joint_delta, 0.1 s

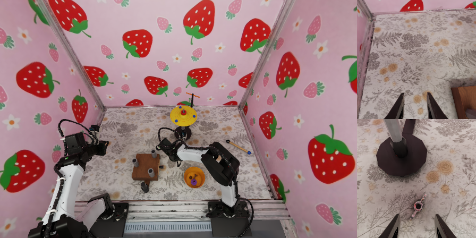R joints 51 110 66 -28 41 64, 333 -77 64, 65 -24 -72, -35 -93 -2, 48. L joints 18 55 46 -35 17 16, 289 346 204, 74 -7 -66, -10 -100 0, 31. Camera -126 -56 898, 64 0 -77, -1 -100 -1

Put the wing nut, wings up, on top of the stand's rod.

R501522508492518522499 L500500500500500500501
